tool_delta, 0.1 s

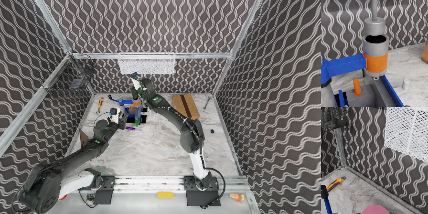R -171 547 599, -64 19 75, 76 0 65, 22. L -227 659 457, 36 14 92, 93 -1 -37, 46. Camera 883, 0 79 62, 100 -1 0

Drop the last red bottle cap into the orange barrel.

R490501503500499501489 L500500500500500500501
